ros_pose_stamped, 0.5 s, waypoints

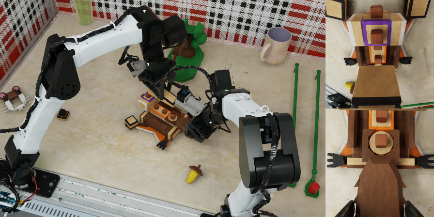R 260 -133 73, 19 47 -87, 93 -37 0, 60. L 303 -26 151, -9 -24 -97, 93 -38 1, 31. Camera -397 -216 952, 62 17 -77, 27 -96 0
right_pose: {position: {x: 0.2596, y: -0.1331, z: 0.0735}, orientation: {x: -0.800, y: -0.541, z: -0.215, w: 0.146}}
right_gripper: {position: 0.0603}
left_pose: {position: {x: 0.3025, y: -0.0260, z: 0.1506}, orientation: {x: 0.822, y: 0.554, z: -0.106, w: 0.075}}
left_gripper: {position: 0.0309}

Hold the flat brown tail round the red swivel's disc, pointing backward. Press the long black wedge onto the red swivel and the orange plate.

right_pose: {position: {x: 0.2610, y: -0.1325, z: 0.0698}, orientation: {x: -0.801, y: -0.540, z: -0.215, w: 0.144}}
right_gripper: {position: 0.0194}
left_pose: {position: {x: 0.3025, y: -0.0260, z: 0.1513}, orientation: {x: 0.822, y: 0.554, z: -0.107, w: 0.075}}
left_gripper: {position: 0.0000}
